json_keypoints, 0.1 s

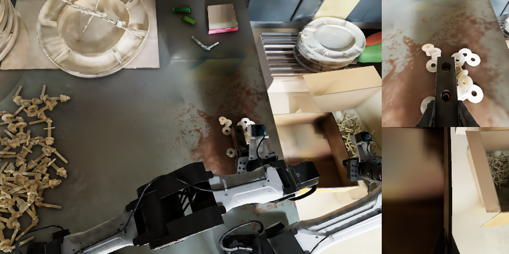R 252 -602 -75, 49 0 -87, 6 -100 4, 3. L 263 -212 43, 78 10 -62, 11 -99 -3, 29. Camera 12 9 717, 43 -9 -90, -4 -100 9
{"right": {"points": [193.2, -601.2, 29.4, 251.5, -590.2, -75.5, 253.0, -613.0, -74.6]}, "left": {"points": [170.3, -224.2, 117.9, 266.0, -236.7, 42.4, 260.7, -187.7, 43.7]}}

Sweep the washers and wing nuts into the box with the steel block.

{"right": {"points": [193.3, -601.3, 29.6, 251.8, -591.9, -75.3, 253.0, -611.8, -74.5]}, "left": {"points": [171.3, -254.7, 99.1, 260.9, -281.0, 20.5, 262.8, -236.6, 20.3]}}
